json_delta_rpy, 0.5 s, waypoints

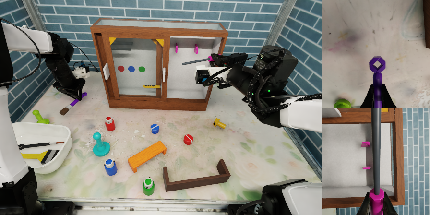R 370 -181 286, 90 43 1, -1 -1 100, 18. L 417 328 72, 15 -5 -99, -26 -96 1, 12. Camera -118 -12 522, 74 -2 -68, 1 -100 3

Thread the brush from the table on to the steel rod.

{"right": {"position": {"x": -3.6, "y": 9.6, "z": 13.7}, "rotation": {"roll": 0.8, "pitch": 1.3, "yaw": 13.9}, "grip": 0.04}, "left": {"position": {"x": -57.3, "y": -7.5, "z": 50.1}, "rotation": {"roll": -2.8, "pitch": -7.0, "yaw": -1.2}, "grip": 0.00}}
